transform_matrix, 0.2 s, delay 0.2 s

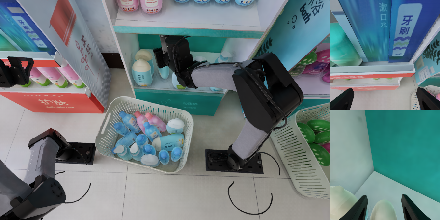R 411 -22 343, 82 43 -39, 47 -88 3, 52. L 187 363 516, 85 1 -53, 1 -100 -1, 92. Camera -99 -64 905, 39 2 -92, 5 -100 0
right matrix: 0.332 0.473 0.816 0.411 0.209 -0.881 0.426 -0.022 0.920 0.029 -0.391 0.343; gripper: 0.052
left matrix: 0.530 0.006 0.848 0.187 -0.003 -1.000 0.010 0.363 0.848 -0.008 -0.530 0.516; gripper: 0.092

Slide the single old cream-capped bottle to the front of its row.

right matrix: 0.435 0.476 0.764 0.408 0.239 -0.879 0.412 -0.024 0.868 0.003 -0.496 0.323
